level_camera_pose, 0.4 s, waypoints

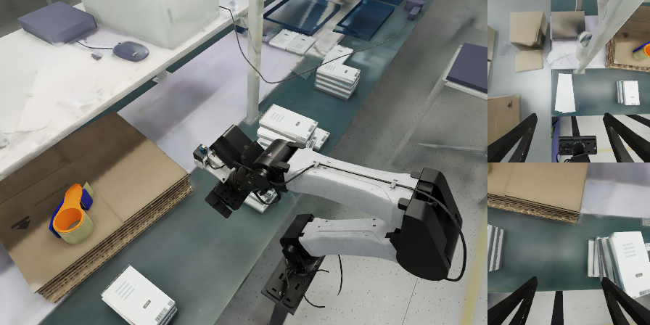R -38 621 423, -38 85 37, 55 -11 83, 93. L -468 412 -116, -40 87 30, 58 -1 81, 94. Camera 834, 1 77 63, 100 -1 0
R490655356462585537555489583093 L383603221460587530558499581094

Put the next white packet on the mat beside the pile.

R515658387471591530536481592095 L383603221460587530558499581095
